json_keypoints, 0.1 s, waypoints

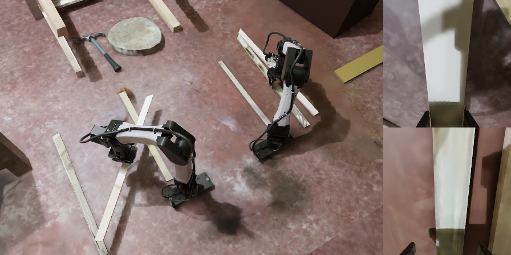R 281 -444 35, 0 0 -100, -6 -100 0, 57. L 203 402 115, 0 0 -100, -66 -75 0, 30. Camera -378 419 1292, 44 -24 -87, -49 -87 0
{"right": {"points": [281.0, -443.7, 155.4, 283.3, -405.6, 35.3, 278.3, -482.3, 35.5]}, "left": {"points": [203.3, 401.7, 235.1, 186.7, 383.4, 115.0, 220.2, 421.2, 115.2]}}

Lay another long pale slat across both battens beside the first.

{"right": {"points": [280.7, -443.8, 155.5, 283.3, -405.4, 35.4, 278.1, -483.3, 35.7]}, "left": {"points": [203.1, 373.1, 230.3, 196.4, 364.6, 110.4, 209.8, 379.4, 110.2]}}
